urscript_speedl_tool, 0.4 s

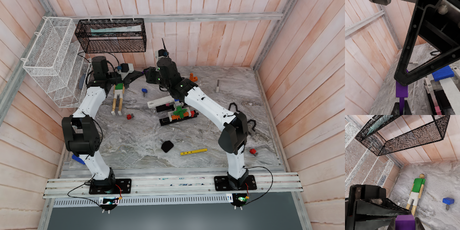R -123 642 591, -65 34 68, 70 60 37, 20. L -155 669 599, 95 12 29, 23 37 -90, 4. Camera 966, -1 87 49, 100 1 0

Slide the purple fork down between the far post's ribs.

speedl(in_tool([0.003, 0.000, -0.005, 0.01, 0.00, 0.00]), a=5) # right
rq_move(255) # right
speedl(in_tool([0.008, -0.004, -0.019, 0.01, 0.01, 0.00]), a=5) # left
rq_move(199) # left
